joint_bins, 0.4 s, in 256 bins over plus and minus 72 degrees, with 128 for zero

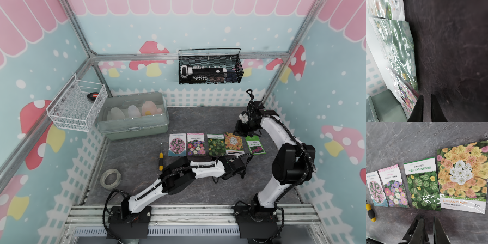R joints -1 101 85 -59 -21 14, 384 -255 152, 25 35 -90, -18 -90 -40, 11. L joints -71 142 111 -46 -44 25, 280 -140 21, 70 9 -70, -71 3 -71, 11. Camera -123 55 881, 63 -1 -78, -1 -100 1

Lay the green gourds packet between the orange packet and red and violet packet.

128 128 128 128 128 128 33 125 83 83 123 144 125 31
